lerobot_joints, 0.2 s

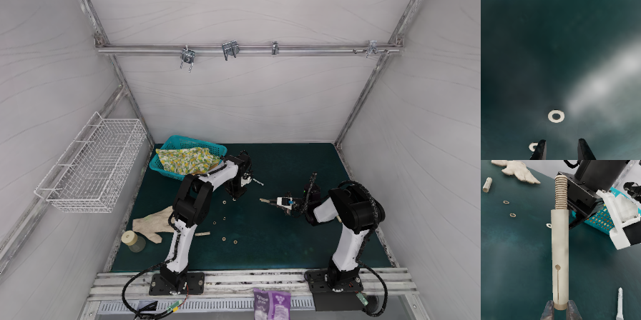R joints 11 109 28 56 -62 -48, 308 -85 72, 24 95 -21, 90 -14 42, 10. L joints -32 126 100 -65 0 14, 357 82 41, -1 1 -100, -71 -71 0, 25. Camera -126 68 882, 65 -2 -76, -2 -100 1
{"right_j1.pos": 11.2, "right_j2.pos": 109.5, "right_j3.pos": 28.3, "right_j4.pos": 55.9, "right_j5.pos": -61.9, "right_j6.pos": -48.2, "right_grip.pos": 11, "left_j1.pos": -32.0, "left_j2.pos": 125.5, "left_j3.pos": 99.6, "left_j4.pos": -64.7, "left_j5.pos": -0.4, "left_j6.pos": 13.7, "left_grip.pos": 26}

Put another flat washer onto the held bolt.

{"right_j1.pos": 10.0, "right_j2.pos": 114.8, "right_j3.pos": 29.0, "right_j4.pos": 63.0, "right_j5.pos": -67.6, "right_j6.pos": -36.6, "right_grip.pos": 0, "left_j1.pos": -31.8, "left_j2.pos": 125.8, "left_j3.pos": 99.7, "left_j4.pos": -64.6, "left_j5.pos": -0.5, "left_j6.pos": 13.7, "left_grip.pos": 28}
